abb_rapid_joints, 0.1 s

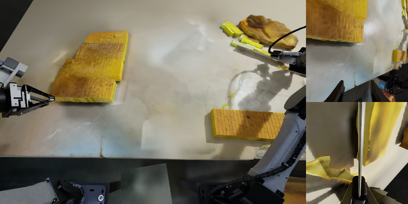R joints -36 158 145 -39 9 -96, 516 -665 22, 38 -48 -79, 71 -39 58, 16. L joints 38 87 71 -78 42 32, 260 311 177, 38 -56 -74, 1 -79 61, 42. Camera 64 -7 557, 45 1 -89, 0 -100 -1
T_ROB_R: MoveAbsJ [-36.4,158.5,144.6,-39.0,9.3,-96.2], vmax, fine, tool0;
T_ROB_R: g_MoveTo 16.0;
T_ROB_L: MoveAbsJ [38.5,86.6,71.0,-78.4,42.3,31.7], vmax, fine, tool0;
T_ROB_L: g_MoveTo 41.8;

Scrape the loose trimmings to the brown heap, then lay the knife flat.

T_ROB_R: MoveAbsJ [-36.6,158.2,143.7,-37.7,9.0,-96.1], vmax, fine, tool0;
T_ROB_R: g_MoveTo 0.0;
T_ROB_L: g_MoveTo 42.0;
